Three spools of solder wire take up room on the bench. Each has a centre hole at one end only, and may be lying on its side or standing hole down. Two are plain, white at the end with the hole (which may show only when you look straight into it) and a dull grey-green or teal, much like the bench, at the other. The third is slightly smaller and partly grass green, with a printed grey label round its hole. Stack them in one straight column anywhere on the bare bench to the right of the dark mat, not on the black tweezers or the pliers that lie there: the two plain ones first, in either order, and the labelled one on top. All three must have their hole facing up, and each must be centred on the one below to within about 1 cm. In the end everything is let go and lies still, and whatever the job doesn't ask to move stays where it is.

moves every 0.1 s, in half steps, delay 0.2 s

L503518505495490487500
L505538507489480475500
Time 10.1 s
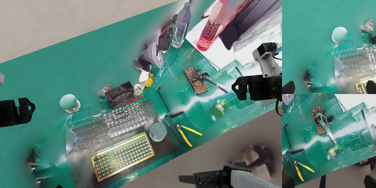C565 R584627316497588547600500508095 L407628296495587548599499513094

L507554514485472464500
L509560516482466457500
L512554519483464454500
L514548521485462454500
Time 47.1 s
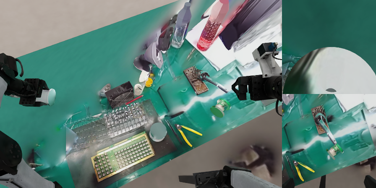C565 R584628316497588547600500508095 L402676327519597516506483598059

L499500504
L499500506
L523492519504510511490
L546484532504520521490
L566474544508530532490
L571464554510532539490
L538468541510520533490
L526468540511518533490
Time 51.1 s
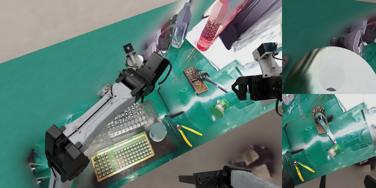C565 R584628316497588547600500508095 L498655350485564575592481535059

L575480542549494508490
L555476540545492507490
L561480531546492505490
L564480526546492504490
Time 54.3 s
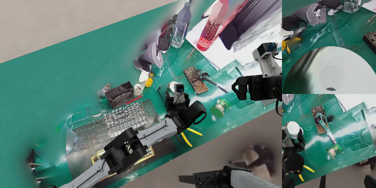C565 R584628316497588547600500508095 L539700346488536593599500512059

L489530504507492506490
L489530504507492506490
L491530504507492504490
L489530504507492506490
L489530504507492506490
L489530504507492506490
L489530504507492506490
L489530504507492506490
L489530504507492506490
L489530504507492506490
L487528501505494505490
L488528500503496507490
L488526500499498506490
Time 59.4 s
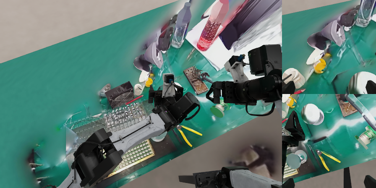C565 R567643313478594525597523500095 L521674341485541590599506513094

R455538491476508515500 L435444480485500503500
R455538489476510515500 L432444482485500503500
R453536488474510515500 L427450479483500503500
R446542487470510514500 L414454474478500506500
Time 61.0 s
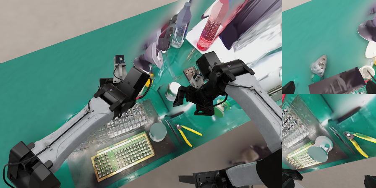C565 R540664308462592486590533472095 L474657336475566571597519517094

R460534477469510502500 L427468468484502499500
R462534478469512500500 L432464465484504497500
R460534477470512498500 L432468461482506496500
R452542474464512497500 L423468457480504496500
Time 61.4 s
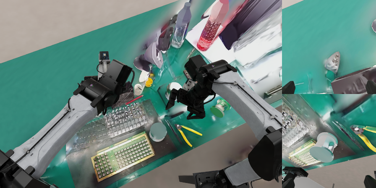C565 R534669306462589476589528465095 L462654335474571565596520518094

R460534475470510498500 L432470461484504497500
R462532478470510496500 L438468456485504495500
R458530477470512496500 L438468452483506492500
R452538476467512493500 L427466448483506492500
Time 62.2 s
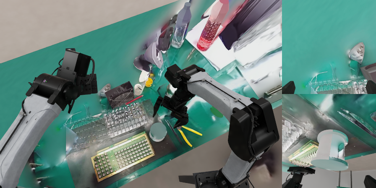C565 R522681301464583457587513453095 L439648328475581553597519518094

R496494491492504500500 L448464446490506490500
R498494491492502500500 L455460442492508488500
R498494491492502500500 L459456440495510487500
R498494491492502498500 L450448434495510485500
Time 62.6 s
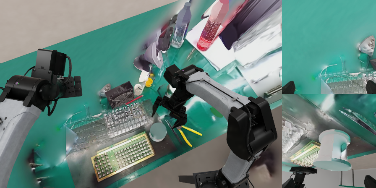C565 R522681301463582456586513451095 L428645322477585547597516518094

R498496491492502498500 L461450443499508487500
R500496492492502498500 L470448439501510486500
R500496490492502498500 L473448433501512486500
R500496490492500498500 L466446428503510484500
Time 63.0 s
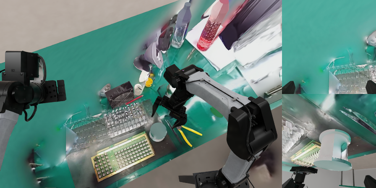C565 R521681301463582456586513451095 L418642315481588544598512518094

R500496490492500498500 L474448437505510487500
R500496490492500498500 L489450443507512487500
R500496492492502498500 L500456449506514489500
R500496490492502498500 L500458451506512489500
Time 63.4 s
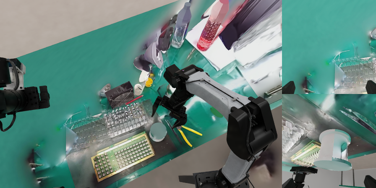C565 R521681301463582456586513451095 L410637307485589543598507519094

R500496490492500498500 L504458454508510491500
R500498490492500498500 L506460460510510492500
R500498490492500498500 L509464465510510492500
R500498488492500498500 L510466469509508494500
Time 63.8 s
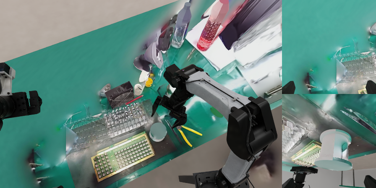C565 R521681302463582457586513451095 L407634302489589544598504517094

R500498488492500498500 L512466472509508494500
R500498488492500498500 L512466474509508494500
R500498488492500498500 L510464471509506494500
R500498488492500498500 L511466476509506496500
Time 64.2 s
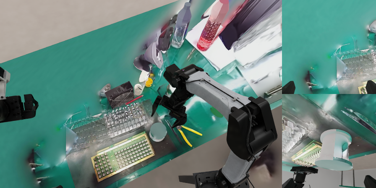C565 R521681302463582457586513451095 L406633299491589544599501516094

R500498488492500498500 L516470481509508496500
R502500490494500499500 L518472483509508496500
R501500494 L517474485509506496500
R501500496 L517474485509504498500
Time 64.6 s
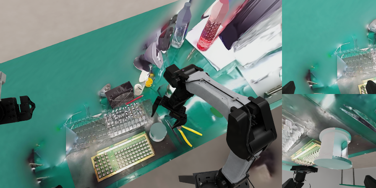C565 R521681301463581455586512451095 L405632298493589545599500516094

R501500496 L519474488509504498500
R501500496 L517474487509504498500
R501500496 L517474487509504498500
L517474487509504498500
L517474487509504498500
L517474487509504498500
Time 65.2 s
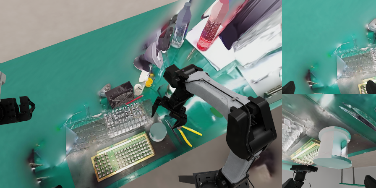C565 R521681300463581455586512450095 L405632297493589545599500515094

L517476489509504498500
L512484492504504499500
L509496498
L504504501
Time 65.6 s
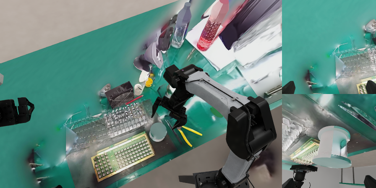C565 R521681300463581454586511450095 L406629296494587548599499515094

L502506502
L502504502
L502504502
L501504504
L501504504
L501504504
L501504504
L501504504
L503504505
L501504504
L501504504
R492514490495496497500 L501504504
R482526478491490494500 L501504504
R479536471487488493500 L501504504
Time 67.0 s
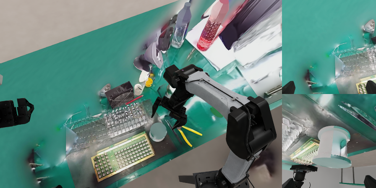C565 R521681300463581454586511451095 L407628295494587548599499514094

R483534472489490494500 L499504504
R490524481491492494500 L499504504
R494514491496496497500 L500504502
R496512491496496497500
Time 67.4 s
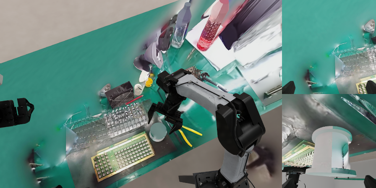C565 R518687295470578446590504456095 L407628295494588548599499514094

R495510493496496497500
R496514491496496497500
R496516491495496497500
R496512491496496497500
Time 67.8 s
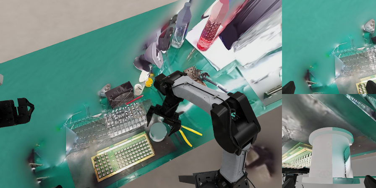C565 R517689293473577443591501458095 L407628295494588548599499514094

R496512491496496497500
R497508493
R498506498
hold
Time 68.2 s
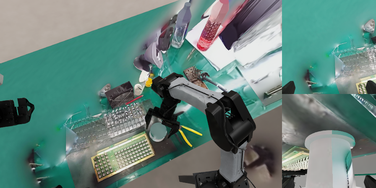C565 R517691292475577441591499459095 L407628296494588548599499514094

hold
hold
R500502500500500500460
R500502500500500500460
R500500500500500500460
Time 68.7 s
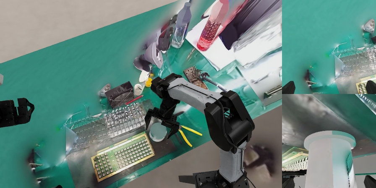C565 R517691291475576440592498460085 L407628296494588548599499514094

R500500502500500500460
R500500502500500500460
R500500502500500500460
hold
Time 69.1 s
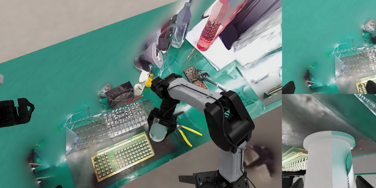C565 R517691291475576440592498460071 L407628295494588548599499514094

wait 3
R496472499505502507490
R493442494507502514490
R504424491520498510490
R517406485535492507490
R535406481543488499490
R547420479547486489490
R559438484547488481490
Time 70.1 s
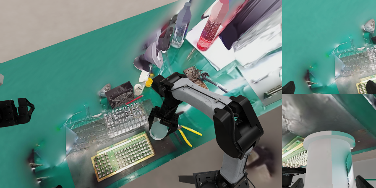C565 R517684291475581448592504462071 L407629296494588548599499514094

R568448486546490477490
R571450492548492477490
R572450499552492478490
R568458508555494481490
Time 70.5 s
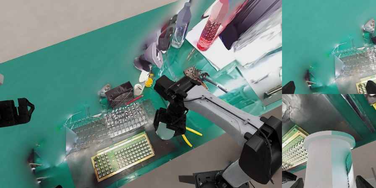C565 R524676289484593466595506470071 L407629296494588548599499514094

R564464517557494481490
R555474532559498484490
R545480548564500487490
R536486563567502492490
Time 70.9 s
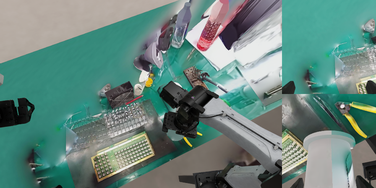C565 R533671287494599486597502476071 L407629296494588548599499514094

R530488574571502494490
R521488586574504497490
R513486593578506500490
R508486600579508502490
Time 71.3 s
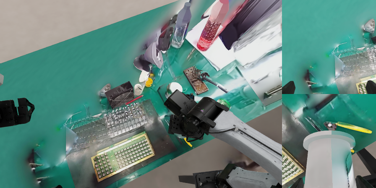C565 R540674291502599510598500478071 L407629296494588548599499514094

R505482605581512505490
R501480611585514505490
R501476613586516508490
R502470609588518510490
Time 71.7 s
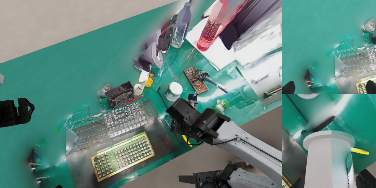C565 R543679298506595530598501478071 L407629296494588548599499514094

R504460607589520513490
R509452602591524513490
R514444597593526513490
R525440585594528511490
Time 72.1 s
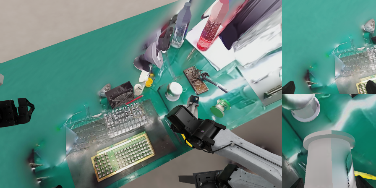C565 R546686305509585551597505475071 L407629296494588548599499514094

R533438576594532511490
R525452566573526503490
R512466562552522495490
R498458557542518496490
